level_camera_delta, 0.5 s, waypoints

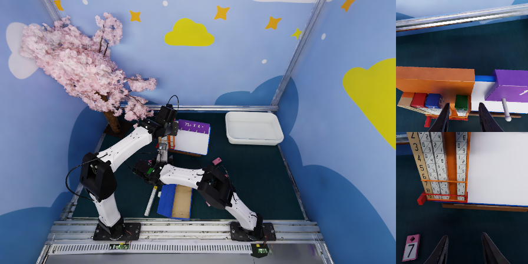R -154 772 456, 13 49 86, 99 1 -15, 39. L -135 683 588, 10 71 70, 99 1 -16, 35. Camera 894, 1 78 63, 100 -1 0

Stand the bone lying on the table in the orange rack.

R518494504495500501501 L492409431508502498501
